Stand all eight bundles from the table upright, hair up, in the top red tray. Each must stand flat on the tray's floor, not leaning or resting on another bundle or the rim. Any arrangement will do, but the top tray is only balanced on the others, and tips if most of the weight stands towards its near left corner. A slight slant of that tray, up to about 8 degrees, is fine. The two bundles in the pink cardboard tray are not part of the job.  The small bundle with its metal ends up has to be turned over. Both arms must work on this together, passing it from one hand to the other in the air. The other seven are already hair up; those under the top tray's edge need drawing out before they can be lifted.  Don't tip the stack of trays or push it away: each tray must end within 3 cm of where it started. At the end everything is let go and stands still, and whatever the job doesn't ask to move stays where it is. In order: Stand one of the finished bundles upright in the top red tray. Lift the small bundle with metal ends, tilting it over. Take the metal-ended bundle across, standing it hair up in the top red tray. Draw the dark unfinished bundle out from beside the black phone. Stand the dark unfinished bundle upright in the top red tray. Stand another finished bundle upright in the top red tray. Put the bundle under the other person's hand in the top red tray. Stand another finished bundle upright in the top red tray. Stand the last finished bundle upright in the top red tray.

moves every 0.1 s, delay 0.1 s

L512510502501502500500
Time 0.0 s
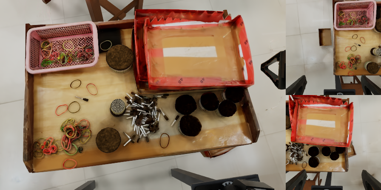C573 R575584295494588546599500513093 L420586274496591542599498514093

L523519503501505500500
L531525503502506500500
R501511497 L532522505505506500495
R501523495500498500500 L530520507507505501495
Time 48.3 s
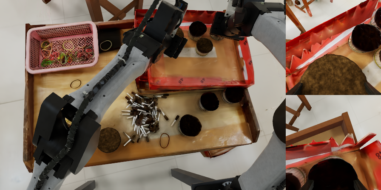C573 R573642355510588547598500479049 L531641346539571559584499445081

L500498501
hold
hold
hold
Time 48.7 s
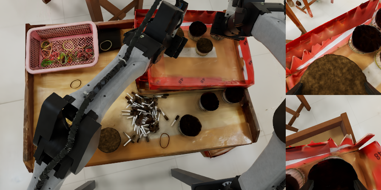C573 R574642355511588547598499479049 L531640347539570560584499446081

hold
R500499500501500500519 L500500499499500500514
R499499500501500500519 L500500499499500500512
R499498500501500500517 L499499499499500500511
R499497500 L499500499
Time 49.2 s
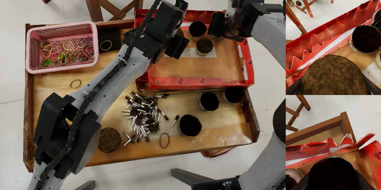C573 R574643355511587547598499479066 L531640347539570560584499446092

R499497500
R499497500
R499482497 L495480493
R499467495 L491461487
R499461490 L484456476
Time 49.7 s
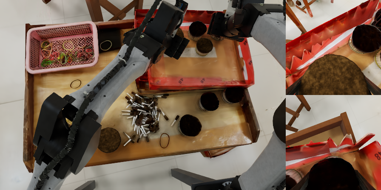C573 R574642355511588547598499479067 L530641346539571559584499446092

R499455487 L479450468500501500500
R499461485501501500500 L479456467
R500472479 L480472467501501500500
R500482474 L479491464
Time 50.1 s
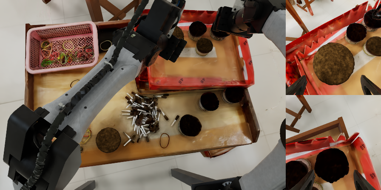C573 R574632352511587549598499478067 L525629337538572558584499446092

R501487470 L477504460498501502500
R500491477 L485499473
R501494476499501500500 L487491475502502499500
R502498473 L486488473503502498500
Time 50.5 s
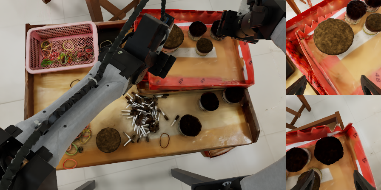C573 R575628345512587548598499478067 L517633326536576554584499446092

R503500466499502500500 L480492463502502499500
R502495479 L488489474502502499500
R503492481503502501500 L489490474502502499500
R503494480503502501500 L488494471502503499500
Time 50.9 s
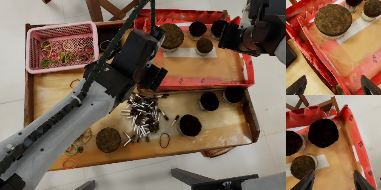C573 R575629335512588545597499477067 L512632317535576554584499446092

R504498471 L480501460500503500500
R503496480 L486497471
R503495481503501500495 L487494473501502499500
R503497479502501500495 L487496471501503499500
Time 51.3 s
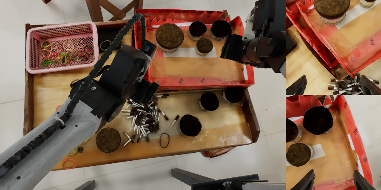C573 R576629327513588546597499475066 L506634307535578552584500445092

R504500471 L481502460499503500500
R503497480 L486500469
R503496481502501500500 L487499470500503500500
R503498478 L486501468500503500500
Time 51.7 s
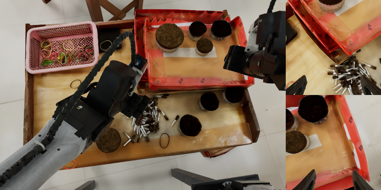C573 R577629319513588546597499475063 L500634298535578551583500445092

R504501470501502500500 L480505459499503501500
R504499479 L486502469
R503499480 L486502470499503500500
R503502478 L483505467498503501500
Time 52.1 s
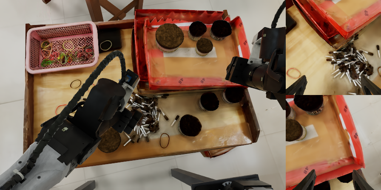C573 R578629311513587547596499474063 L495635288535579551583500444092

R504506470499502500500 L477510458497503502500
R503502479 L484507467497503502500
R503505481 L484507466497503502500
R503511479 L482510463496503502500
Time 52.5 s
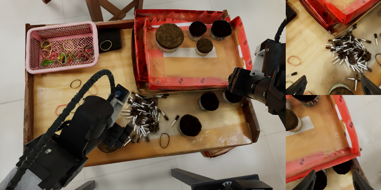C573 R579630304514587548596500473063 L490636280535579550582500443092

R504516475 L477514457495502503500
R503510482500501500500 L481511464496502503500
R501508490 L484510470496502503500
R500509495 L485512473496501503500
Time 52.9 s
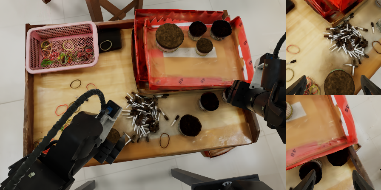C573 R580634296515588546596499471063 L485637270536580549581500441092

R501511495 L484513473495501503500
R501510496501501500500 L485512475496501503500
R501507497 L487511479496501503500
R501504499 L489511481496501503500
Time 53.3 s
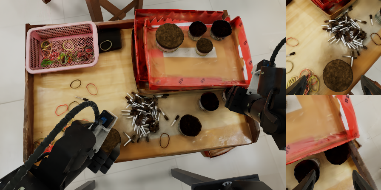C573 R580638294515588546596499471063 L482638265535580548580500441092

R501504499 L490511482496500503500
R501503499 L490511483496500502500
R501504498 L489511483496500502500
R501504498 L489510484496500502500
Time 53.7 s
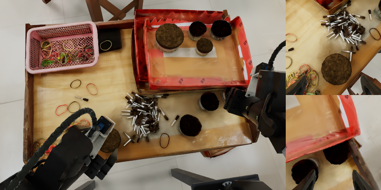C573 R580640293515587546596499471063 L481638262535581547580500440092

R501503499 L491510487497500502500
L493509489497500502500
L494510491497500502500
L494509492497500502500
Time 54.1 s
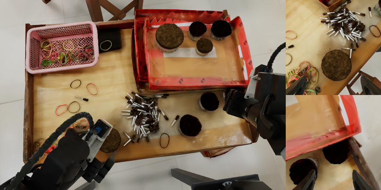C573 R580641293515587547596499471063 L480639260535581546580500440092

L495509492497500502500
L495509492497500502500
L495507493497500502500
L497504496
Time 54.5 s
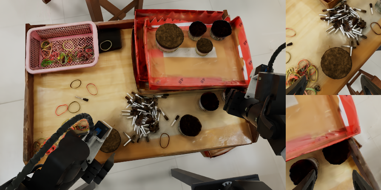C573 R580641293515587547595500470063 L479640259534583545580500440092

L499501498
hold
hold
hold
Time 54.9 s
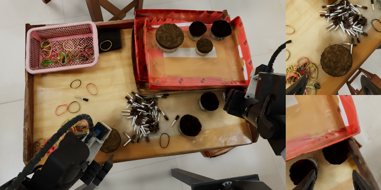C573 R580641293515587547595500470063 L478641258533583544580500440092

hold
R503510505500507500500 L506511504
R505519509500512500500 L510520506
R505521510499513500500 L511521507
R505521511499510500500 L512518511
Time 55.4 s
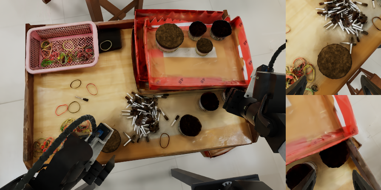C573 R582644294518587545593499464063 L479645257533585542579499439092

R504515513502507500500 L513510515505499497500
R503514513502506500500 L513508517505499497500
R502512509501504500500 L509506514504499498500
R501510508 L508504513504499498500
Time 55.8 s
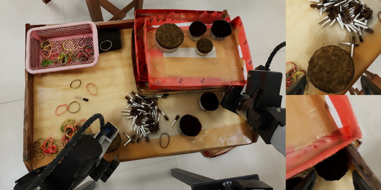C573 R583649296522587543590499456063 L482651259533585540579499439092

R501510507 L506503512504499498500
R501511506 L506505511503499499500
R501512505 L505506510503499499500
R502511505 L505506510503499499500
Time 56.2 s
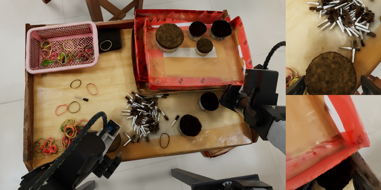C573 R583652299522587544589500455063 L483653261534584542579498439092

R502511505 L504505510503499499500
R501508503 L503503508
R500506501 L502501507
R499504501 L502500506
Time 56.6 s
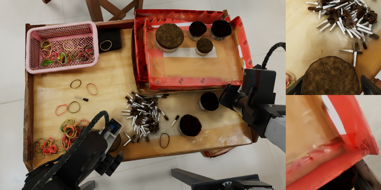C573 R584654299523587544589500454063 L484654262534584542579498439092

R500504501 L501500505
R500504501 L500501504
R499504501 L500501504
R499503501 L500501503
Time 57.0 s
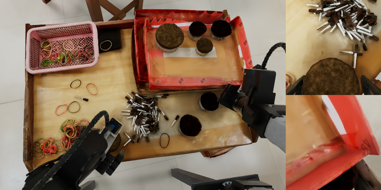C573 R584654299522587544589500454063 L484654262534583543579499439092

R500502501 L500500502
hold
hold
hold
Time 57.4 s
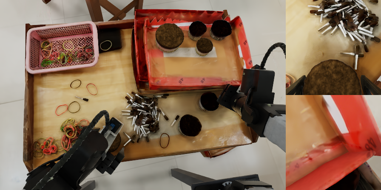C573 R584655300522587543589500455062 L484654263534583544580499440092

R500499501500500500460 L500500500500500500460
R500500501500500500460 L500500500500500500460
R500500500500500500460 L500500500500500500460
R500500499500500500460 L500500500499500500460
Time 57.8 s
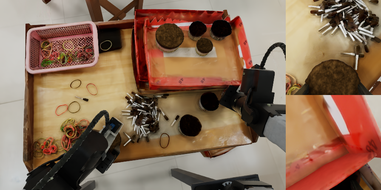C573 R584655300522587544589500455041 L484654263534583544580500440062

R500500499500500500460 L500500500499500500460
R500500499500500500460 L500500500499500500460
R498500490 L501491500
R496499481 L501482499
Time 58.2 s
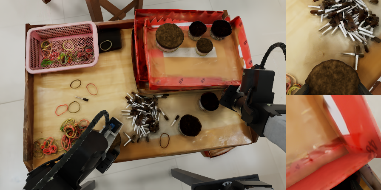C573 R584655300522587544589500455041 L484654263534583544580500440062

R494495473 L501472500
R494490469 L502463501
R495470479 L502458503
R497454487 L501459501
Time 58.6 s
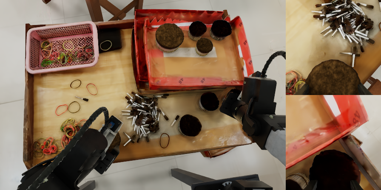C573 R583653293522587545590500456041 L484648263533584544580500440062

R499449493 L499469499
R499452495 L499478498
R498465491496501500490 L498486497
R498475488495501500490 L499487499
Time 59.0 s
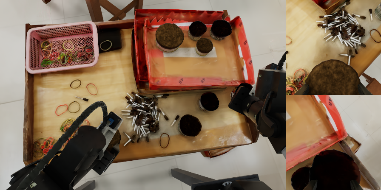C573 R583637294522585547590501456041 L484641263533584543580500440062

R498483490496501500490 L501486501
R499483493 L503483504503500497490
R499482495 L504482504503500497490
R499480497 L504482504503500497490
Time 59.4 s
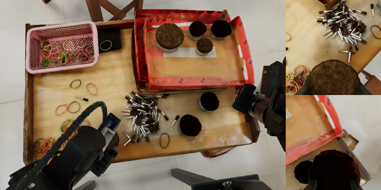C573 R583634292523588543590498456041 L484641262531585541580500440062

R499479499 L505481505504500497490
R499480499 L504482505504500497490
R498484499 L504483505503500497490
R499484499 L504483504503500497490
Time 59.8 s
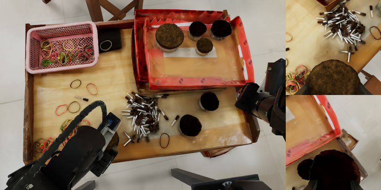C573 R583630292523588542590498456041 L484639262532585542580500440062

R499483499 L504482504503500497490
R499484500 L504483504503500497490
R499486500 L504483504503500497490
R499489499 L504484505503500497490
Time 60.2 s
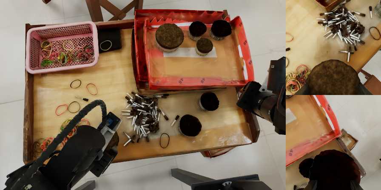C573 R583628292523588542590498455041 L484638262531585542580500440062

R499490499 L504485504503500497490
R499489500 L504486504503500497490
R499489500503501500490 L504486504504500497490
R499491501 L504487504503500497490
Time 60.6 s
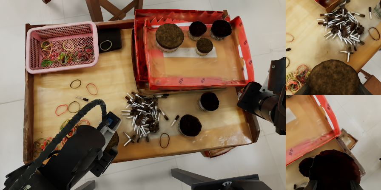C573 R583628291523588542589498455041 L484637262532585542580500440061

R499494501 L503492503
L501497501
hold
hold
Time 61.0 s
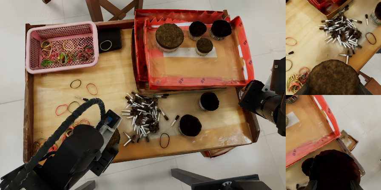C573 R582626291523587544589499455041 L485634264534583544580499440061

hold
L508496511500499500490
L518490521500497500490
L526485531500496500490
L520490523500496500490
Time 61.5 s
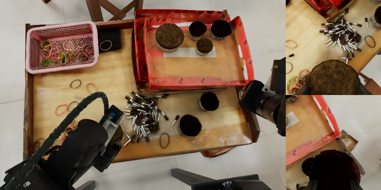C573 R582626291523587544589499455041 L488632267534583544581499441061

R499500512500496500490 L518491523500496501490
R497500523500493500490 L518492524500495502490
R496500533500491500490 L524489531500494502490
R495501527501492501490 L517493523500495501490
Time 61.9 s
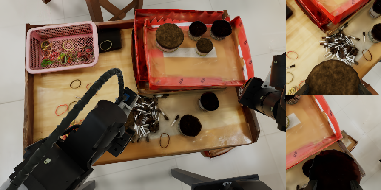C573 R582625294523587543590498457041 L495628275532583546583498444061

R494500528502490502490 L516496522500495501490
R494499530502489502490 L517498523499495502490
R494499537501488502490 L524497531499494503490
R494500540501487502490 L527499534499494502490
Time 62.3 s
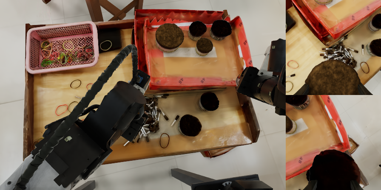C573 R581625303519588544593498464041 L502624284531582547585498447061

R494500539502487502490 L526502534499493502490
R494500538502487502490 L524507533499493503490
R495500527502490502490 L515509522499494503490
R495500528501490502490 L516509522499495503490
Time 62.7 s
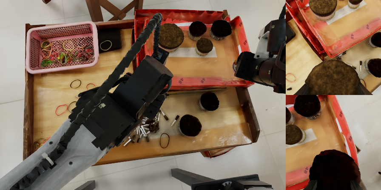C573 R580625314514588546596498473041 L512622295529582549588498452061

R495501529501489502490 L517509524498494503490
R495501536501488501490 L525507533499494503490
R496503525500490502490 L517510523499495503490
R496506524500490502490 L515513520498495504490
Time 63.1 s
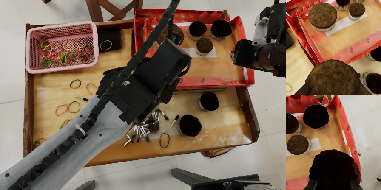C573 R579624323511587548598498481041 L519621304527582551590498456061

R496508525500490502490 L516513522498494504490
R495511530501489502490 L524511531499493503490
R496510522501491502490 L516513522499495503490
R496514516501493502490 L514518520497495504490
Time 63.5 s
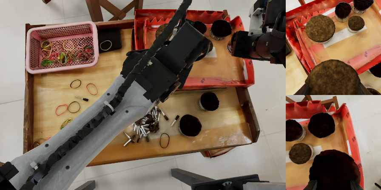C573 R578626330508588548599497489041 L527621313525581553592497460061

R497517514501494502490 L515521521497494505490
R498521516501494502490 L522520529498493504490
R498526513501495502490 L514533519497495505490
R499525509501496502490 L503543507496496506490
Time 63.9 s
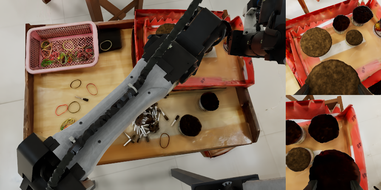C573 R577630333506588548600497493041 L535622322524580555593496464061

R499523505501497503490 L495546498495497507490
R499524502500498503490 L496541499497498505490
R499522500500498503490 L499534502499499504490
R499521499499498502490 L500531503500499503490
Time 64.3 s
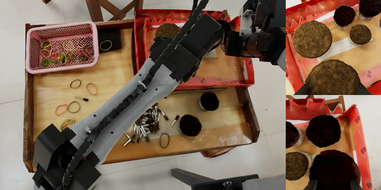C573 R577634335505587549600497494041 L534630322520583552594498466061

R499520499499498502490 L501527503
R499519500499498502490 L500527503
R499521499499498502490 L499527502
R499521498499498502490 L499526502
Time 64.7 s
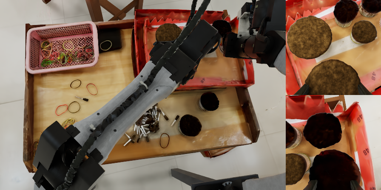C573 R577637336505587550600497494041 L534634322520583552594498466061

R499521497499498502490 L499527502
R499519498498498502490 L499524502
R499516498498498502490 L499521502
R499514498499498502490 L499520501500499503490
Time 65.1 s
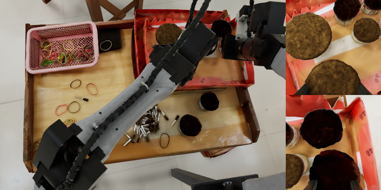C573 R577639336505587550600497494041 L535636323521583552594498466061

R499512498499498502490 L498520501500499503490
R499511498499498502490 L498520500499499504490
R499512497498498502490 L498518500499499503490
R499511497498498502490 L499512500
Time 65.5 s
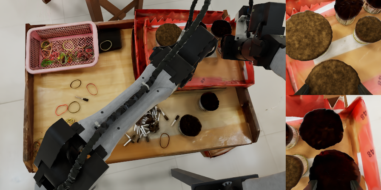C573 R577640336505587550600498494041 L534639323519583552594499467061

R499508497 L500504500
R499504499 L500498501
L500498501
hold
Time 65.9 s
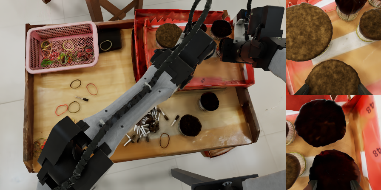C573 R577642335503587548600499496041 L534641323518583552594500467061

hold
hold
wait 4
R500499499500501500522 L500499499500500500514
R500499500500501500522 L500499499500500500513
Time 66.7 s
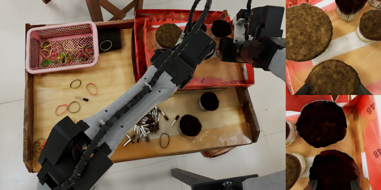C573 R577642335502587549600499496041 L534641323518583552595500467062

R501499499500501500520 L500499500500500500512
R501499499
R500499499
R500499499
R500482497 L497480493
R500464495 L495462486
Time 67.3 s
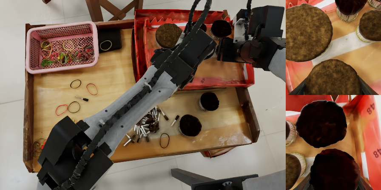C573 R577643335502587549600499496061 L534641323518583552595500467074

R495455484500497500500 L483448480
R491448476502495500500 L474434477501498499500
R486461465502492500507 L463439478502497498506
R482479460500490500507 L457456479501496499506
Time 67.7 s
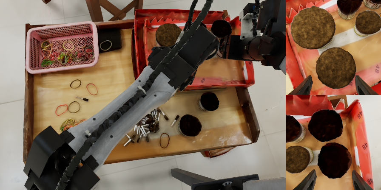C573 R577631332502587550600499497063 L531631318517584552595500467075

R480496457497488500500 L455477482499495501500
R477504458496487501505 L453487487498494501505
R477502459498487501505 L453487489499494500505
R478500460499487501500 L455482488500495499500
